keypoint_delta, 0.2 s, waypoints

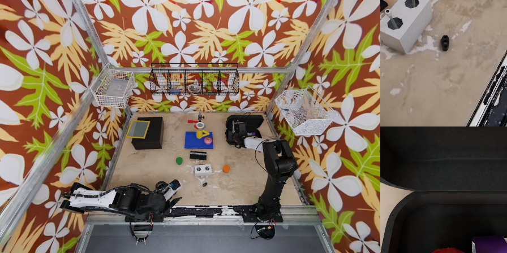R 295 852 615, 1 71 71, 100 0 -1, 38. L -69 739 190, 66 64 40, 52 0 -86, 52. Camera 896, -1 78 63, 100 1 0

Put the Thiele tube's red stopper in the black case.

R500500500508500500492500500 L500500500498500504502500496
